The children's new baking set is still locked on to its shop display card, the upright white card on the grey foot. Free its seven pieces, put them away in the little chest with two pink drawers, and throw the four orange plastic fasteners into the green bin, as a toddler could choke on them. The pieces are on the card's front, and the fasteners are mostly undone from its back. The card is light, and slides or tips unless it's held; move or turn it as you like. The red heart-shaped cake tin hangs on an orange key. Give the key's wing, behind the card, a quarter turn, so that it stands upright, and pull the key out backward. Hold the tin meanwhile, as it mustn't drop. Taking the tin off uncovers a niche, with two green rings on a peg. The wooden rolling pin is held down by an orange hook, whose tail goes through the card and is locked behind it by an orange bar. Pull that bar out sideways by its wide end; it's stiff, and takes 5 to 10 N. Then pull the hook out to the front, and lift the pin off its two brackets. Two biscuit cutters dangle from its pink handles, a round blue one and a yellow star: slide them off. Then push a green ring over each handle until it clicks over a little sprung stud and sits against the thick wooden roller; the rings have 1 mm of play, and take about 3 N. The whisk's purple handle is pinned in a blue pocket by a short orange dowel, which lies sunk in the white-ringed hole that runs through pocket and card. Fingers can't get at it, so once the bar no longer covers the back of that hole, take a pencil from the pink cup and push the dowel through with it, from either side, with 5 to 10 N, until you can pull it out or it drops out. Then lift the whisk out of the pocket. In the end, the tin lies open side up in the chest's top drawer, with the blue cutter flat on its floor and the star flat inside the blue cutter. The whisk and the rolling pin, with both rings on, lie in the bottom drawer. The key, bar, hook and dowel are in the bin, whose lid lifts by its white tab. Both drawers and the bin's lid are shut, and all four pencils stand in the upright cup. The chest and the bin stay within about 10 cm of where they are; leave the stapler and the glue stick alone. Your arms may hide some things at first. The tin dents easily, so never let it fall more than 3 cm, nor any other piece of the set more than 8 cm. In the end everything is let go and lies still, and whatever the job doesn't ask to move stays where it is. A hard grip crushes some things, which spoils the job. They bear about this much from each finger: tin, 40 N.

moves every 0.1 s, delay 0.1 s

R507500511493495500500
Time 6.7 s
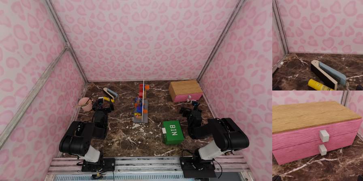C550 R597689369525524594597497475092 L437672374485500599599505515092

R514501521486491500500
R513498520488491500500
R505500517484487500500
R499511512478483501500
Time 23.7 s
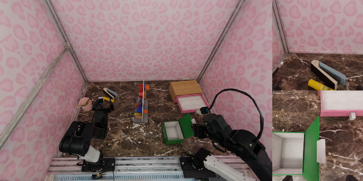C550 R581654315497577564600497507065 L437672374485500599599505515092

hold
hold
hold
hold
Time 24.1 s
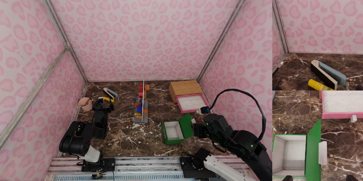C550 R580653315496576565600499507065 L437672374485500599599505515092

hold
hold
R488498508500494501500 L512501504498506502500
R476495517501488502500 L525502508496512504500
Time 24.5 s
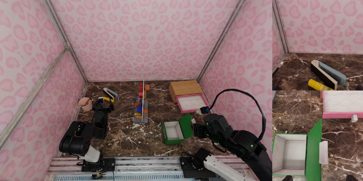C550 R580653315495576565600499509065 L437672374485500599599505515092

R471493521501486503500 L529502510495514505500
R464494526501482503500 L536502512494517506500
R460494529502480504500 L538502511493519507500
R463493526503481504500 L534502509494518507500
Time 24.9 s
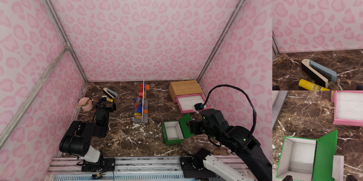C550 R573653321486576563598501520065 L443673377496505600600509504092

R462496527503480504477 L535502508494519508460
R461498528504478504477 L537504507493521508460
R466499525503481504487 L533502506494519507460
R464504525503479504500 L533502504493520507477
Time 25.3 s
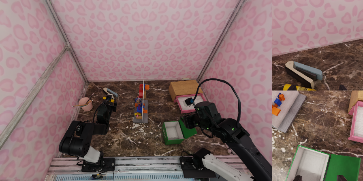C550 R563652329474575561593503537043 L452675380512512599598515486048

R462508526503477504500 L534503503492521507487
R468507521503481504500 L529501502494518506500
R467510522503479504500 L530502501493520507500
R464512523503477505500 L530504500492522507500
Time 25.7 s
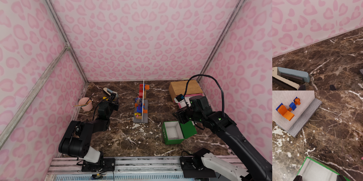C550 R555655336462574555585505553043 L460676382527520594593518469030

R471508518503481505500 L525502499494519506500
R469513518503479505500 L524502498493521505500
R467515518504477506500 L524506496491523506500
R473513514503482505500 L518504497493518505500
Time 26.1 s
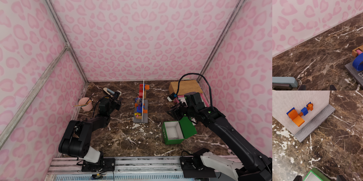C550 R547659343450572548574506567043 L467676382543528586585521451030

R472517514503480506500 L517505496492520505500
R470517514504478508500 L517511493489522505500
R467523516504475509500 L516510493487526504500
R466528514504473510500 L516509491487528504500
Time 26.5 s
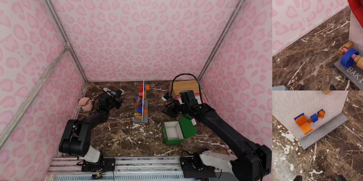C550 R540665348439569539560507580043 L471675383556535575574521436030

R467526511506472511500 L515510486486529502500
R469523509507472513500 L515511482486530501500
R470521507508472514500 L514511480486531499500
R472522505508473515500 L514509479487532498500
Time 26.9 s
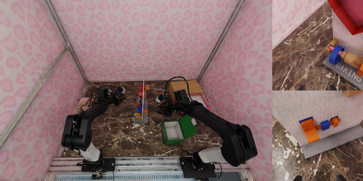C550 R532675353426563525539509592043 L474675383570544556555516418030

R474520504509474516500 L515509478487532496500
R475518503510474517500 L516509476488532495500
R482510500508481513500 L519512474489532493500
R488502497505487510500 L520514473490530493500
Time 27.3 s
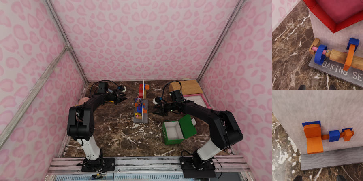C550 R525684356416552511516505598043 L478677383582548531530509405030

R492494496504492507500 L517511474491523493500
R495495496501495505500 L515508475492518494500
R496498496499497503500 L515504476494515494500
R497499496498497503500 L516502481495513494500
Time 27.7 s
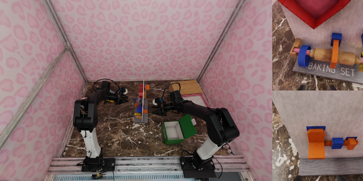C550 R524683356412547508510500600043 L481682379587548511511503401030

R498500496497498502500 L514503484495511494500
R498501497498499501500 L513503486495510494500
R499502499 L512503487495509495500
R500503499 L512502487495509495500
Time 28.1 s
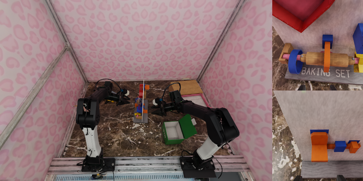C550 R523682355411545506508501600043 L483684377588547503501503400030

R500502500 L510501488494508495500
L508499489494506495500
L506498490494504495500
L505497490494502495500
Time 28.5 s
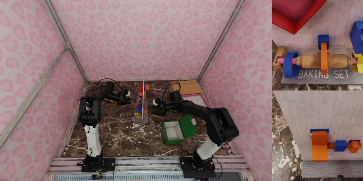C550 R523683355411545506507501600043 L485685377588547497495503400030

L505497491494502495500
L505497492494501495500
L505498493495501496500
L504498495496501497500
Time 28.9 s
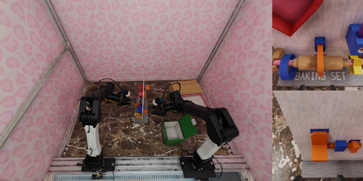C550 R523683355411545506507501600043 L486685375589545495494501400030

L502499497498500498500
hold
hold
hold
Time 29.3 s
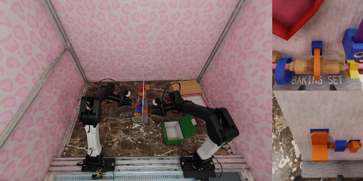C550 R523683355411545506508501600043 L487684374590542493493499400030

hold
hold
R491504501 L508505499
R484507502 L516508499
R480509504 L521509498
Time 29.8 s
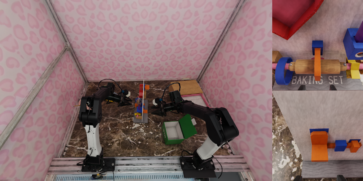C550 R522683355411546506508503600043 L487685374590542493494498400030

R484505504 L516503502
R486503506 L512500504
R488501507503501501500 L509499505
R487502506503500501500 L509500503
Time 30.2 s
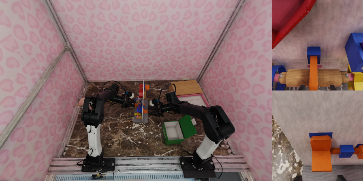C550 R518686355411546505508505600043 L493688373590542492493497400030

R487502505 L510499502502500501500
R488501505503500500500 L510498503
R488500504504501500500 L509499503
R488501505504501500500 L508500503
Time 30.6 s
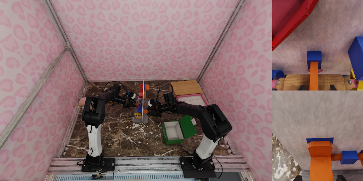C550 R515688356411546504507505600043 L496689373591542492492497400030

R491501504503501500500 L506501503
R494501504 L503501502
R496499504503500501500 L501501502
R496498503504500501500 L500501502
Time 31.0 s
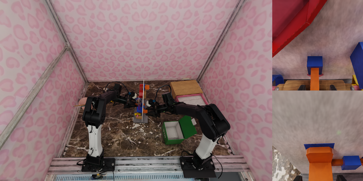C550 R513689356412547505508505600043 L498689373591541492492497400030

R496497503504500501500
R496498502503500501500
R497499502
hold
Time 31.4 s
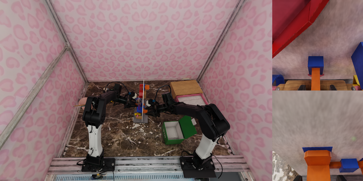C550 R512688357411546506508503600043 L498690373591541492493497400030

hold
L499498501
L499497501
L500497500
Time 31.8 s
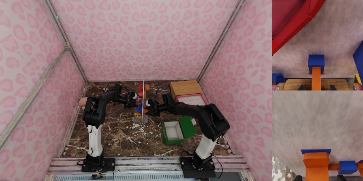C550 R512688357411545506508502600043 L498690373590543492493497400030

L500497500
L500496500
L500497500
L500497500
hold
